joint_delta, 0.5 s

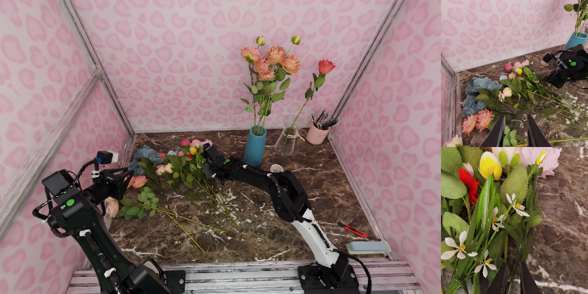R joints 46 140 116 -28 15 17, 451 109 55, 58 25 -77, 40 -92 0, 15. L joints 45 64 66 -54 60 46, 274 370 309, 84 -39 -38, -42 -91 1, 25. Camera -96 71 876, 63 -1 -77, -3 -100 -1

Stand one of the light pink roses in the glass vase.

R510537560461500503499 L500500500500500500499
